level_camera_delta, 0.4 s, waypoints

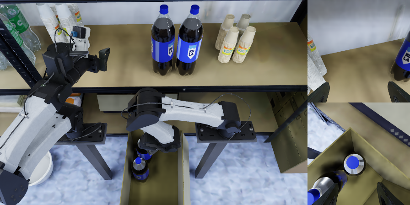R -32 979 414, -37 80 47, 76 -3 65, 62. L -208 529 567, 33 20 92, 94 1 -34, 91. Camera 1331, -1 84 54, 100 1 0

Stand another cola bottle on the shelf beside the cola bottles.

R467549523499499501490 L500500500500500500501
